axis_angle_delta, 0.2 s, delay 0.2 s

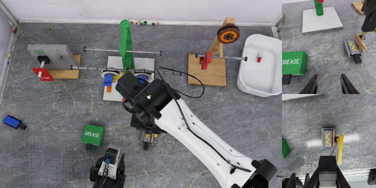R 275 -20 148, -3 0 -100, -17 -99 1, 22. L 187 83 94, 81 -19 -55, -23 -97 0, 38. Camera 142 2 817, 33 1 -94, 3 -100 0

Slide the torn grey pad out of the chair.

right position: 0.3 -0.7 -2.9; rotation: -0.86 0.50 -0.13 3.9; gripper: 1.1
left position: -2.9 -7.8 -2.9; rotation: -0.34 -0.59 0.73 5.9; gripper: 3.8
